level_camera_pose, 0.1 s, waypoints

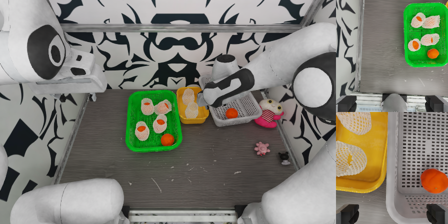R 246 703 595, 8 100 0, 98 -8 20, 78. L -274 413 378, 0 100 0, 100 0 5, 78. Camera 858, 0 79 62, 100 -1 0
R561676399508600500598492520078 L432603344500600500600500505078

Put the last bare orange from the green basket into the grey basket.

R555674393509600501598491519078 L431603344500600500600500505078
